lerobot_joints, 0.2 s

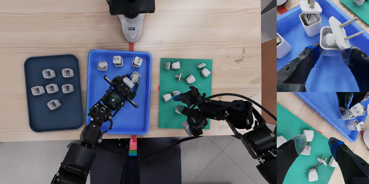R joints 26 63 -59 81 -34 26 41, 237 -156 121, 11 67 -74, 76 42 49, 38. L joints -14 -7 32 47 0 -19 -5, 334 -10 37, 61 -60 -52, -70 -71 0, 31. Camera 298 -14 724, -3 -2 -100, -4 -100 2
{"right_j1.pos": 26.1, "right_j2.pos": 62.7, "right_j3.pos": -59.2, "right_j4.pos": 80.8, "right_j5.pos": -33.8, "right_j6.pos": 25.7, "right_j7.pos": 41.2, "right_grip.pos": 41, "left_j1.pos": -14.1, "left_j2.pos": -7.0, "left_j3.pos": 31.6, "left_j4.pos": 46.8, "left_j5.pos": -0.4, "left_j6.pos": -18.6, "left_j7.pos": -5.2, "left_grip.pos": 33}

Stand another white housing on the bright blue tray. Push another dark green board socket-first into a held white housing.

{"right_j1.pos": 27.2, "right_j2.pos": 59.6, "right_j3.pos": -59.1, "right_j4.pos": 68.9, "right_j5.pos": -32.5, "right_j6.pos": 27.8, "right_j7.pos": 42.9, "right_grip.pos": 41, "left_j1.pos": -17.1, "left_j2.pos": -4.1, "left_j3.pos": 32.0, "left_j4.pos": 38.2, "left_j5.pos": 0.1, "left_j6.pos": -17.6, "left_j7.pos": -9.4, "left_grip.pos": 0}
